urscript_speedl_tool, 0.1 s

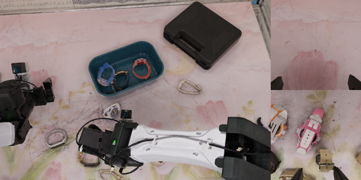R -43 752 144, -3 99 14, 100 4 -4, 41. L -351 752 380, -7 52 85, 100 -1 9, 89. Camera 813, -2 91 42, 100 2 0

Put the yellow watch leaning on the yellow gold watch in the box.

speedl(in_tool([0.000, -0.004, -0.001, 0.00, 0.00, 0.00]), a=5) # right
rq_move(133) # right
speedl(in_tool([0.000, 0.000, 0.000, 0.00, 0.00, 0.00]), a=5) # left
rq_move(0) # left
